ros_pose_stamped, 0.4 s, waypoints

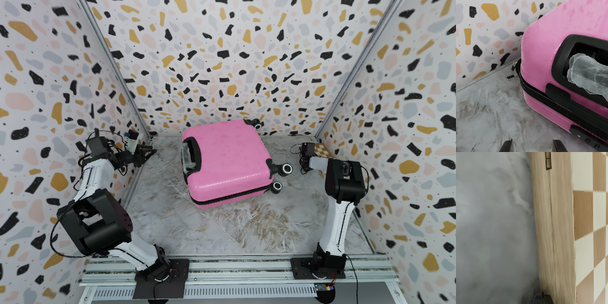R 512 -476 12, 39 -66 -64, 5 -69 73, 0. L 427 395 243, 71 -60 -36, -64 -77 2, 27. Camera -58 62 802, 64 -2 -77, -1 -100 1
right_pose: {position: {x: 0.5118, y: -0.4765, z: 0.0121}, orientation: {x: 0.901, y: 0.100, z: 0.173, w: 0.384}}
right_gripper: {position: 0.0000}
left_pose: {position: {x: 0.4272, y: 0.3951, z: 0.2430}, orientation: {x: 0.776, y: -0.275, z: 0.531, w: 0.201}}
left_gripper: {position: 0.0274}

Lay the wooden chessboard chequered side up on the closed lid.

right_pose: {position: {x: 0.5145, y: -0.4923, z: 0.0173}, orientation: {x: 0.881, y: 0.107, z: 0.174, w: 0.426}}
left_gripper: {position: 0.0283}
